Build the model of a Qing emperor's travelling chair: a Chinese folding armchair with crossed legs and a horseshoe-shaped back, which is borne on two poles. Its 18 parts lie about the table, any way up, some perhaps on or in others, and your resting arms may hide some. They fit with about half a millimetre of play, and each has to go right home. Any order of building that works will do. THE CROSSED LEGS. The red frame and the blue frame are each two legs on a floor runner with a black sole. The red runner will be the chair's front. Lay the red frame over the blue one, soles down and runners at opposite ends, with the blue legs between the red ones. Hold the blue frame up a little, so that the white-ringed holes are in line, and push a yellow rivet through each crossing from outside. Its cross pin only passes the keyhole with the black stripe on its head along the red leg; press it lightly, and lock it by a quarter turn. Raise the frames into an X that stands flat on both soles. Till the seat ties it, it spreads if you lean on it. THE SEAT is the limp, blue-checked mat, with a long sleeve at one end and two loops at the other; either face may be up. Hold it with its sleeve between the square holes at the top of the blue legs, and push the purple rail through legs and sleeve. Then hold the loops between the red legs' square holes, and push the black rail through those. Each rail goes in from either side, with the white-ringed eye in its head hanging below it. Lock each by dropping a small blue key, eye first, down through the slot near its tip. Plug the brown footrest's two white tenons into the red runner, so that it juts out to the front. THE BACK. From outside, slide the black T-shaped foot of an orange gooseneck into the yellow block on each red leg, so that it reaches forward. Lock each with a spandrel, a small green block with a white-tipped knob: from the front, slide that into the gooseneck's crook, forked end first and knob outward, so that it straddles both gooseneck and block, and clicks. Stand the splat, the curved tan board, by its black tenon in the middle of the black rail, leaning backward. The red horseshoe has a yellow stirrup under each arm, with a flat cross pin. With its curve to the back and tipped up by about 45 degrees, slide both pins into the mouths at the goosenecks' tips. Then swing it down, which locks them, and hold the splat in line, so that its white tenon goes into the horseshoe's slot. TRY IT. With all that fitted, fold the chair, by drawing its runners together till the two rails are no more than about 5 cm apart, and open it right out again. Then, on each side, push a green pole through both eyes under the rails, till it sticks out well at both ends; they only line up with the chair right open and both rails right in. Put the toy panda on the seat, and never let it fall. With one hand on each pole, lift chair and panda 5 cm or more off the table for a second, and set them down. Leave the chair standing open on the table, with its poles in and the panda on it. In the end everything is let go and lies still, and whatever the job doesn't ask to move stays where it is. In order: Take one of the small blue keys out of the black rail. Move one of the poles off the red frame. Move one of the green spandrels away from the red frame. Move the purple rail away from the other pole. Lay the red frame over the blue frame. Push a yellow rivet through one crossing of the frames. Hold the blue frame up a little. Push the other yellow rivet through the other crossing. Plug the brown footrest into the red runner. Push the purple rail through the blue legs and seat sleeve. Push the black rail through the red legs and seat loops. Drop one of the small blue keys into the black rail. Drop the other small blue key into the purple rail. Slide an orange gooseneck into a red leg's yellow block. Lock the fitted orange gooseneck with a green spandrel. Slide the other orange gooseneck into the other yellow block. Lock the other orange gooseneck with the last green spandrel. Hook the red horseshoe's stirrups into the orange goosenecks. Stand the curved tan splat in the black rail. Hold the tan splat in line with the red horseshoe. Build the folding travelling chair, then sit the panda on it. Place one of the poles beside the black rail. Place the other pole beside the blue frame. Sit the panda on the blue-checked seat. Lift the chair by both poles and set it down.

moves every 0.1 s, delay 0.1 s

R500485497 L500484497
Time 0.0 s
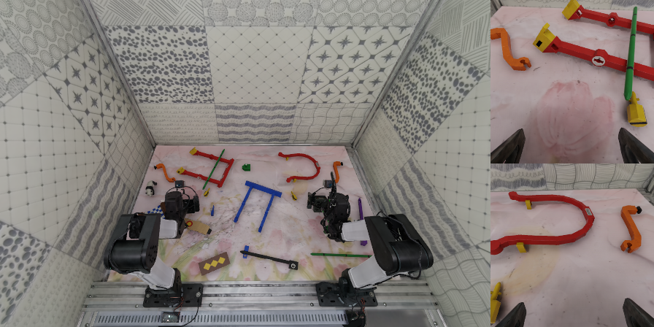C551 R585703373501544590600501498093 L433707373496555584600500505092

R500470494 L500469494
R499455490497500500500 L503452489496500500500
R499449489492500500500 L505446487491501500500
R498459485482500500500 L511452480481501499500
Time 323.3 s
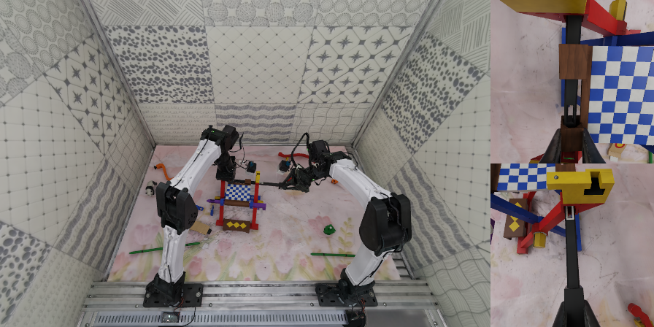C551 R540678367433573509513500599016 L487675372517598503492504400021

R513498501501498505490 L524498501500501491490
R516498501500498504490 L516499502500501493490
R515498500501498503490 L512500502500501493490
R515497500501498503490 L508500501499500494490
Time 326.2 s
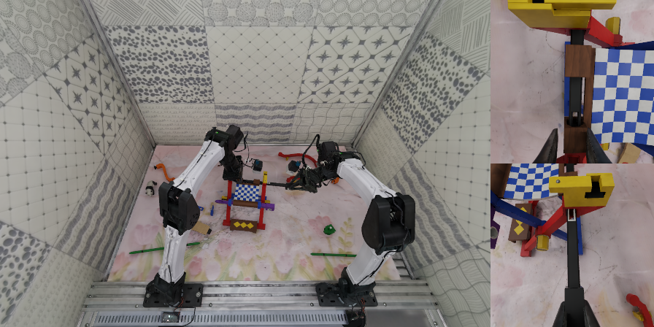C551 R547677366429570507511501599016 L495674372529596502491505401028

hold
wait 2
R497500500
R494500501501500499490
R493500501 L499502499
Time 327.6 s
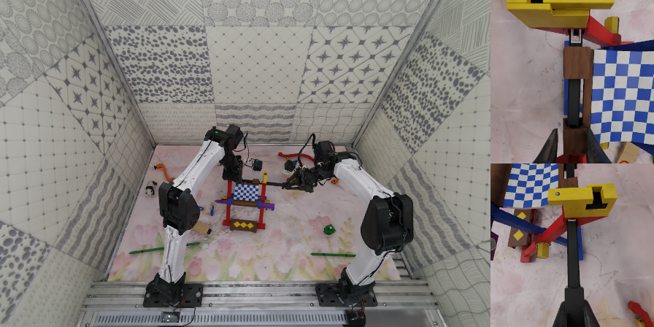C551 R543677366429570507511501599016 L495674372528596502491505401028

R499500501501500497490
R499500501501500497490
hold
hold
R502502500
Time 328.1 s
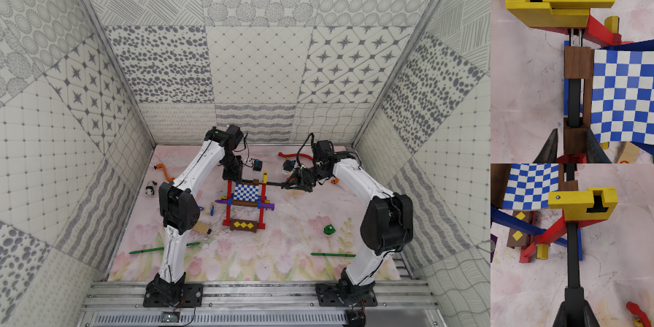C551 R542677367430571508511500599016 L495674372528596502491505401028

R502502500
R502502500
R502502500 L500500500500500500506
R502502500 L500500500500500500506
R502502500
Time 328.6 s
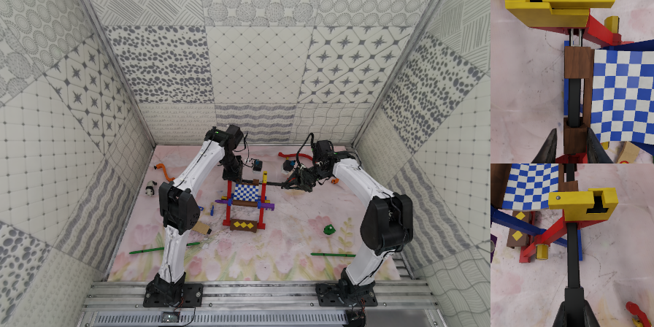C551 R542677367430571508511500599016 L495674372528596502491505401030

R502502500
R502502500
R502501500
L497489500506500497500
L494478500511500495500
L491467500516500493500
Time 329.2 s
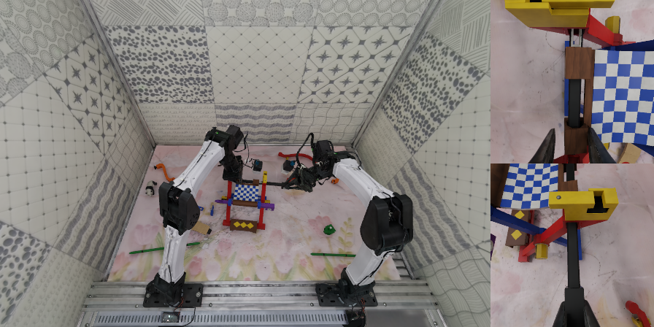C551 R543677367430571508511500599016 L495675372529596503490506401033

L488455500519499492500
L491460504515492494500
L496471505508486496500
L498484505502480498500
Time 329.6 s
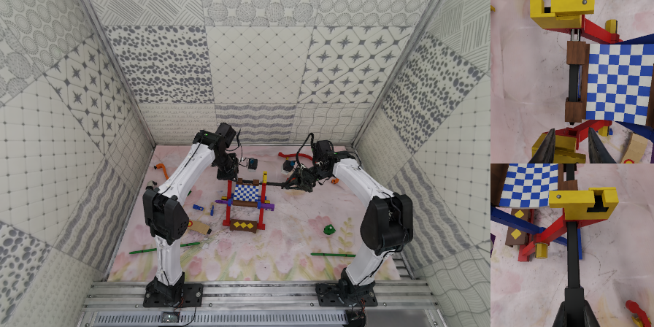C551 R543677367431572508511500599016 L492667371534593514493517402033

L497490505499476499500
L497489505498473500500
L496489505498472500500
L498488504499472499500
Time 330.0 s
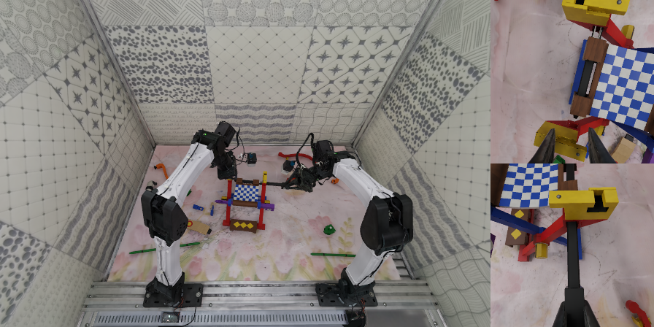C551 R543677367431572508511500599016 L490666373530593519515515402033

L499491502498472499500
L499492502498472499500
L498492502498472499500
L498491502499472499500
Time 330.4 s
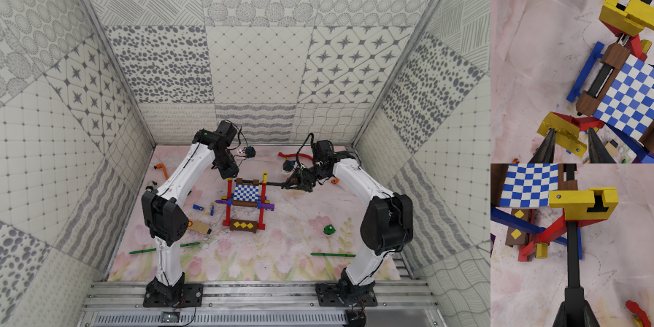C551 R543677367431572508511500599016 L489665374525594522540511409033

L498491502499472499500
L498492502499472499500
L498492503500472499500
L497493503500472499500
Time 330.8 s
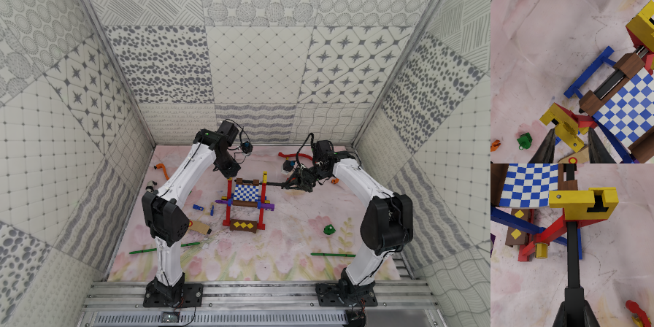C551 R543677367431572508511500599016 L488664375520595525561507421033

L498494503500471499500
L498494504501471498500
L498494504501471498500
L497494504502471498500
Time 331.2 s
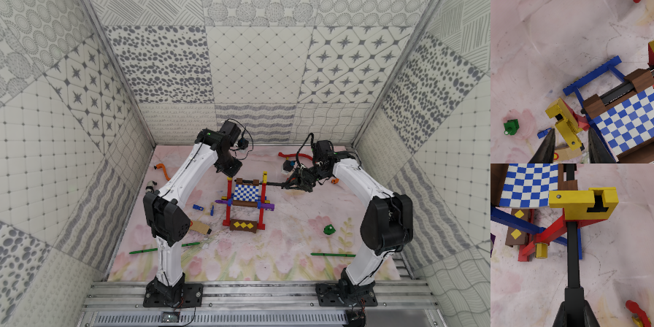C551 R543677367431572508511500599016 L487664375516595526578505437033

L497493504502472498500
L497493504503472498500
L497493504503472497500
L497493504504471497500
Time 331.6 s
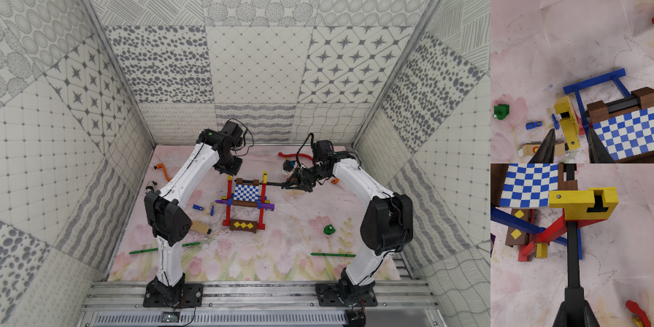C551 R543677367431572508511500599016 L486663376510595529592502462033

L497493504504471497500
L498493503504479499500
L499493503504486500500
L500493503504492501500
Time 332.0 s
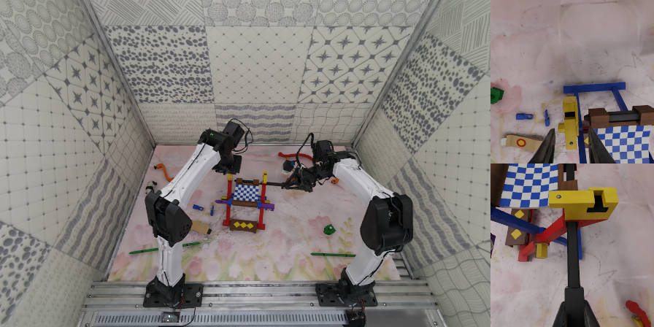C551 R543677367431572508511500599016 L485663377506595531599499484033

L500493502504495501500
L500494502504497501500
L501494501504498502500
L501494501503499501500
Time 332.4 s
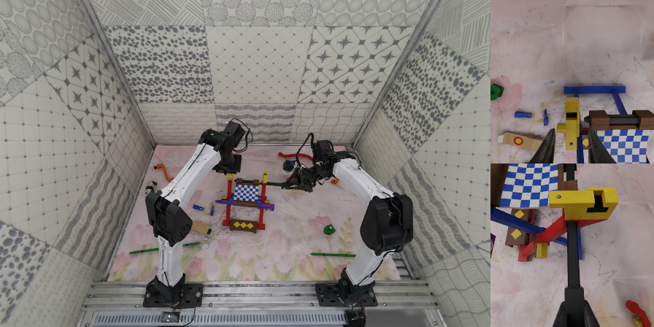C551 R543677367431572508511500599016 L485663377505595532599499488033

L500494502503499501500
L499495502
L499496502
L500498501
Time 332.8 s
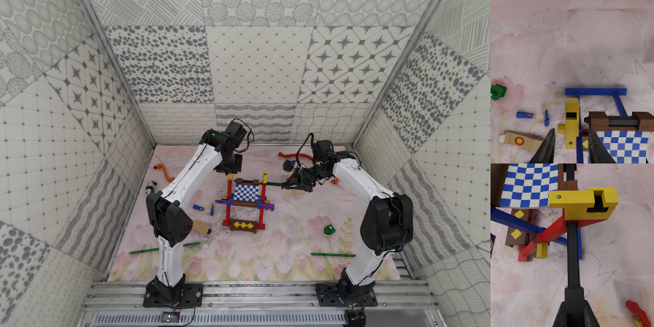C551 R543677367431572508511500599016 L485662377503594534599501489033

L501498500
L501498500
L501498500
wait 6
L500505503
L500510505
L500515507499500499500
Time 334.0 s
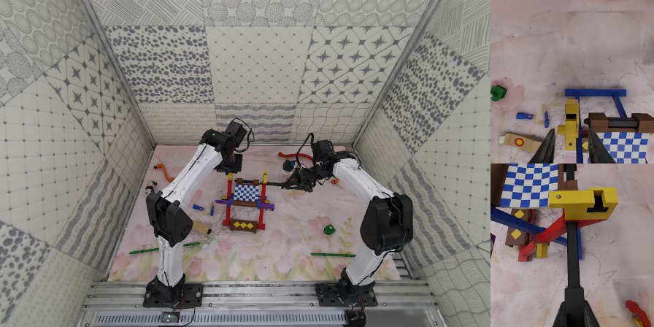C551 R543677367431572508511500599016 L485662378503594535599501490033

L499517506
L499514504
L499515504
L499516503497501500500
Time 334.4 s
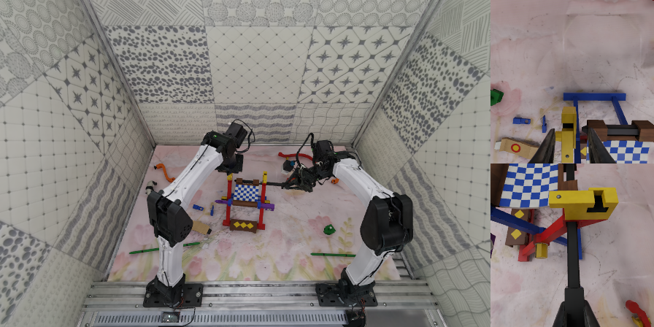C551 R543677367431572508511500599016 L486664380504593536599500490033

L498517503497501500500
L498518504497501501500
L497519504496501501500
L497516503497500500500
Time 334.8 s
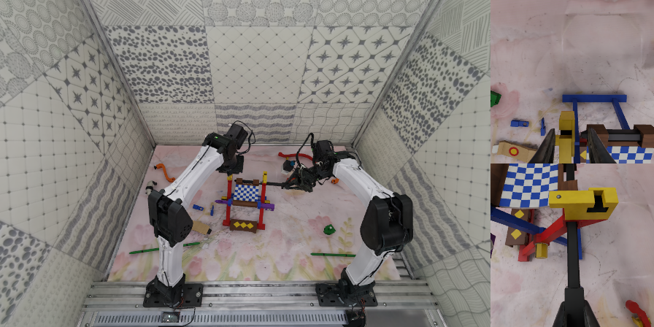C551 R543677367431572508511500599016 L487666380504593537599500489033

L496516502496500501500
L496515501496500501500
L496513501496500501500
L496513501496500501500
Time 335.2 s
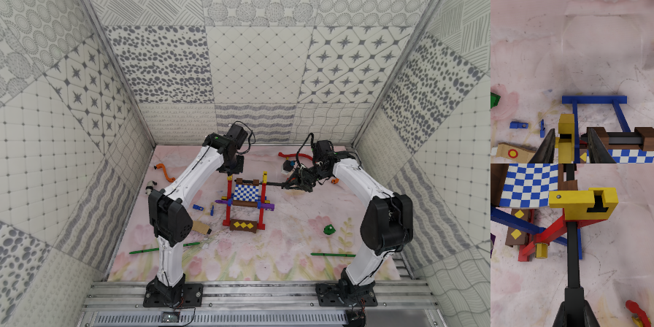C551 R543677367431572508511500599016 L487667381504593537599500489033

L496513501496500501500
L497513501496500501500
L499512500497501501500
L500509499
L500504499
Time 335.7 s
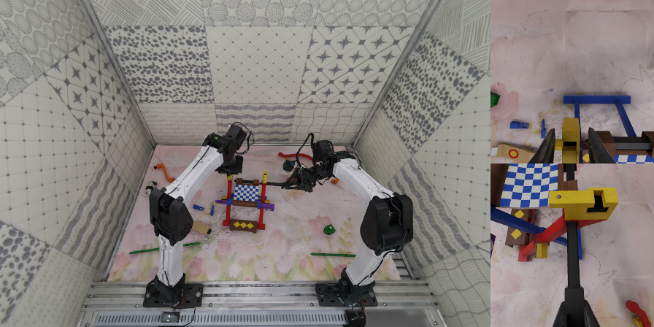C551 R543677367431572508511500599016 L486669381504594535599500489033

hold
hold
L500499500500499500467
L500499500500499500467
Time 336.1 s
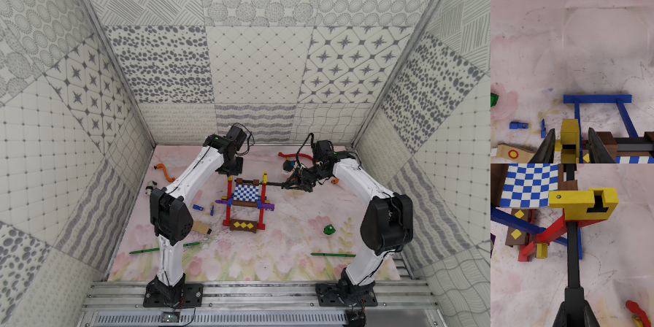C551 R543677367431572508511500599016 L486670381503594534599500488025

L500499500500499500485
L500499499500500500484
L500499499500500500484
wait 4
R496501500
R492501501
R489501501
R485501502
R484501502
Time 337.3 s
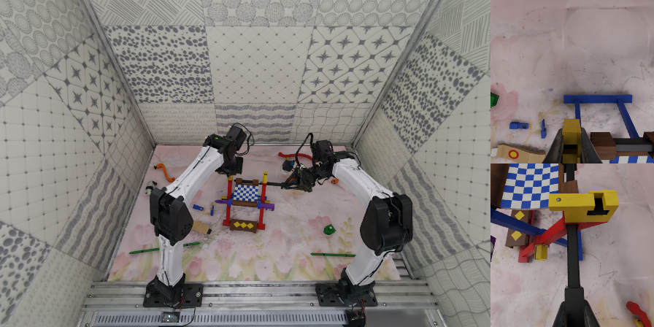C551 R542677367430571508511500599016 L486670381504594534599500488017

R485501502
R488501502
R488501502500500501490
R487501502
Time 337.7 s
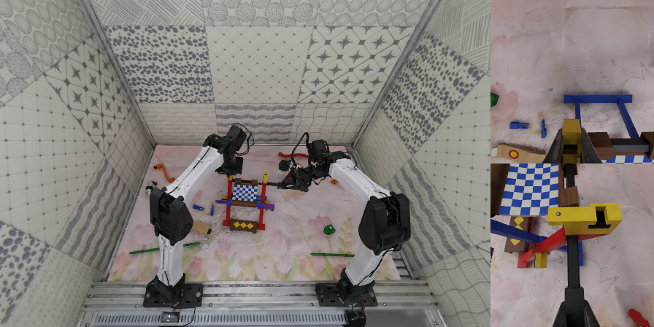C551 R539677367430571508511500599016 L486670381504594534599500488017

R487501502
R490500502
R493500502
R495500501
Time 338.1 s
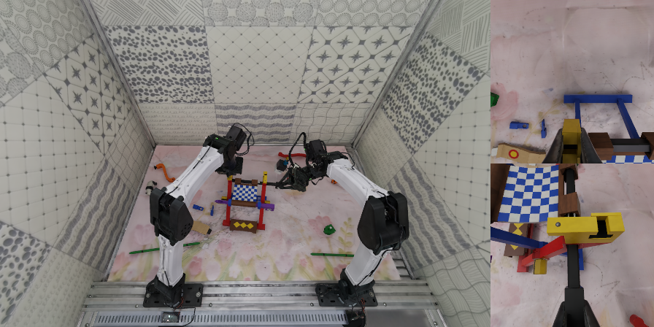C551 R536677367430571507511501599016 L486670381503594534599500488017

R495500501
R495500501
R495500501
R497500501
hold
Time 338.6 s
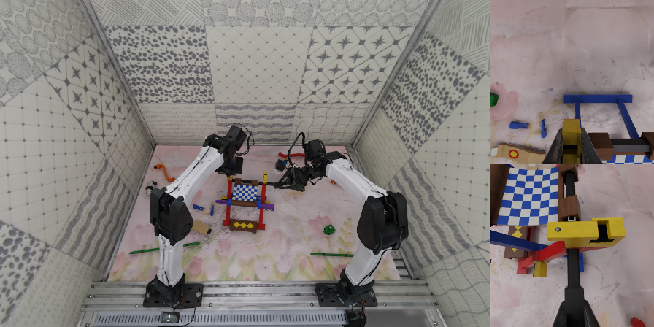C551 R535677367430571507511501599016 L486670381503594534599500488017

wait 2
R496500501
R493500501
R489500502
R488500502
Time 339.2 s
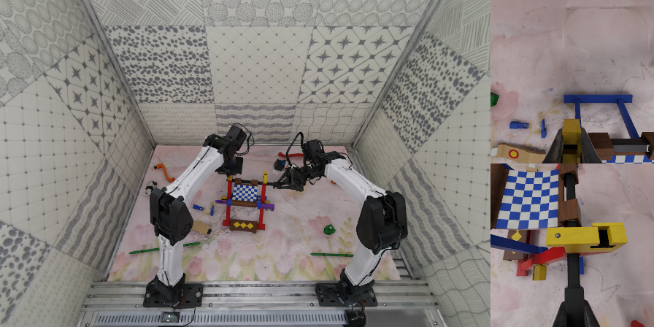C551 R534677368430571507511501599016 L486670381503594534599500489017

R488500502
R489500502
R493500501
R493500501
